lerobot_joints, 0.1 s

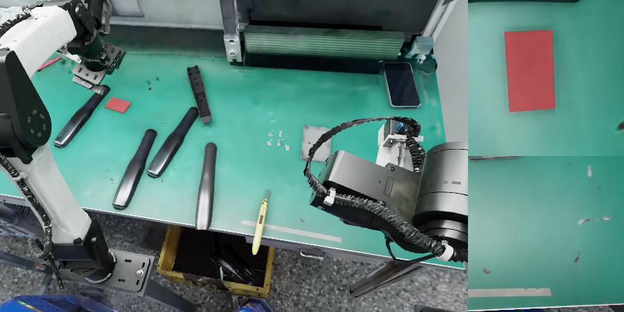R joints 76 83 83 -81 30 76, 145 -127 235, 52 1 -86, -3 -100 -2, 53. L joints 10 111 93 -56 -12 -65, 421 476 134, 24 25 -94, 95 -26 18, 75. Camera -83 -2 717, 48 17 -86, 19 -98 -9
{"right_j1.pos": 76.2, "right_j2.pos": 83.3, "right_j3.pos": 82.6, "right_j4.pos": -81.0, "right_j5.pos": 29.9, "right_j6.pos": 76.0, "right_grip.pos": 56, "left_j1.pos": 10.2, "left_j2.pos": 110.8, "left_j3.pos": 93.2, "left_j4.pos": -55.7, "left_j5.pos": -11.8, "left_j6.pos": -64.6, "left_grip.pos": 80}

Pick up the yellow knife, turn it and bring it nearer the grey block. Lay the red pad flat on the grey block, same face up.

{"right_j1.pos": 85.1, "right_j2.pos": 96.9, "right_j3.pos": 93.3, "right_j4.pos": -84.3, "right_j5.pos": 34.2, "right_j6.pos": 91.2, "right_grip.pos": 55, "left_j1.pos": 10.2, "left_j2.pos": 111.5, "left_j3.pos": 95.3, "left_j4.pos": -55.5, "left_j5.pos": -13.5, "left_j6.pos": -66.2, "left_grip.pos": 78}
